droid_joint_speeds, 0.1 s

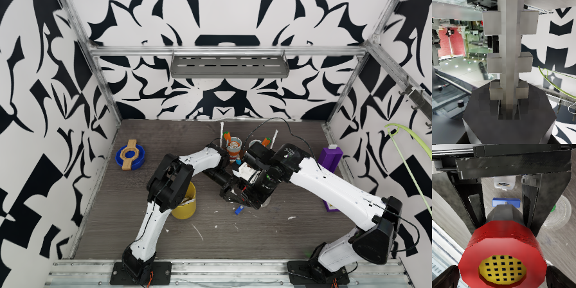R joints 47 87 87 -80 -2 0, 194 -81 199, 10 16 -98, 75 -67 -3, 77. L joints -38 129 97 -81 85 -64, 209 -65 156, -63 -77 -8, 77 -63 1, 48. Camera -151 59 883, 64 -1 -77, -1 -100 1

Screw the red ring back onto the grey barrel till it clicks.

[-0.03, 0.07, 0.57, -0.43, -0.01, -0.04, 0.14, 0.01, 0.01, 0.01, -0.04, -0.01, 0.03, 0.94]
